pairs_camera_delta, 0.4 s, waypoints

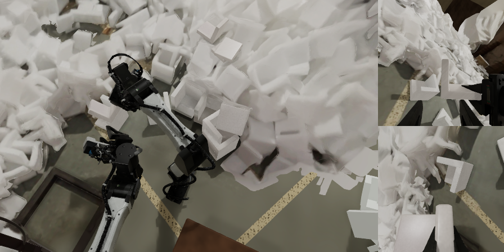R -263 -92 983, -52 6 85, 79 41 46, 15. L -279 28 882, -61 -62 49, 54 -78 -31, 46. Camera 1133, 0 -47 -88

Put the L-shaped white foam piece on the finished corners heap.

R: position x=+36 y=-136 z=+21 rotation rx=+24.9 ry=-1.8 rz=+7.5 grip=-15 | L: position x=+4 y=+19 z=+9 rotation rx=-2.2 ry=-1.0 rz=-0.7 grip=+1
